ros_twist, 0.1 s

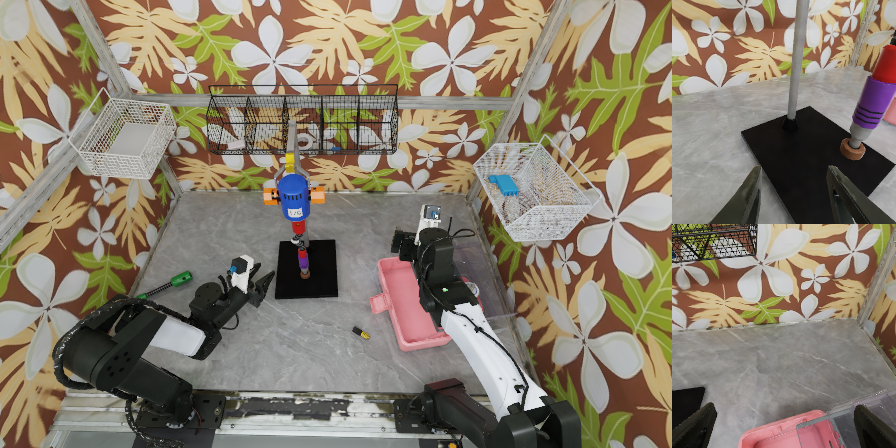R 367 -265 249, 94 -5 -34, -7 -100 -5, 94. L 324 139 120, 84 -53 -13, -53 -85 4, 49. Camera -127 -66 871, 64 1 -77, 2 -100 0

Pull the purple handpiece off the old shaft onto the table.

right_twist: {linear: {x: 0.000, y: 0.000, z: 0.000}, angular: {x: 0.00, y: 0.00, z: 0.00}}
right_gripper: {position: 0.094}
left_twist: {linear: {x: -0.027, y: -0.110, z: 0.018}, angular: {x: -0.01, y: -0.07, z: -0.34}}
left_gripper: {position: 0.048}
